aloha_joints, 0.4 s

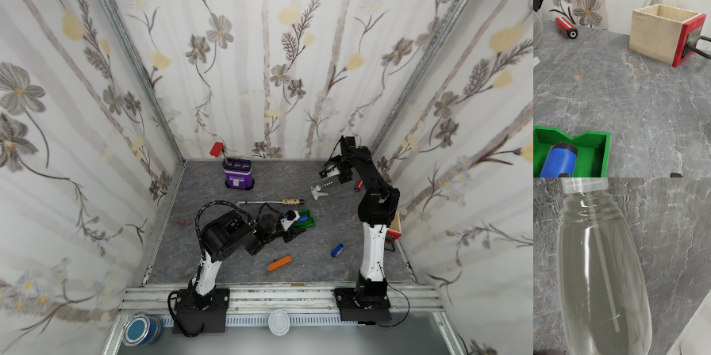R joints 0 135 131 -64 1 -111, 543 -304 124, 35 -1 -94, 87 37 32, 97. L joints -47 118 39 68 25 0, 270 -89 90, 28 -94 -19, -95 -30 6, 50. Camera -112 73 897, 63 -2 -78, -1 -100 1
[-0.826, 2.052, 0.682, 1.179, 0.436, 0.001, 0.52, -0.005, 2.352, 2.282, -1.116, 0.018, -1.933, 1.00]

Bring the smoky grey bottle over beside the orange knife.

[-0.935, 2.109, 0.754, 1.192, 0.516, 0.042, 0.51, 0.002, 2.382, 2.314, -1.182, 0.025, -1.965, 1.00]
